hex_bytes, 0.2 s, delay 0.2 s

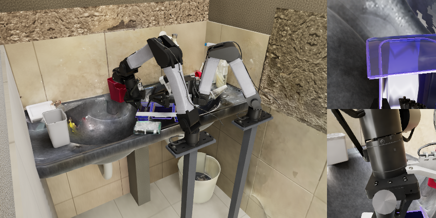R -58 545 1092, -100 2 7, 7 0 100, 8. L -128 623 1128, 18 96 19, 98 -16 -14, 2. Camera 663, 0 49 87, 100 0 0

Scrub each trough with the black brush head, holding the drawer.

7F77D880480F7FE7F4FFF800800800800800800FFF
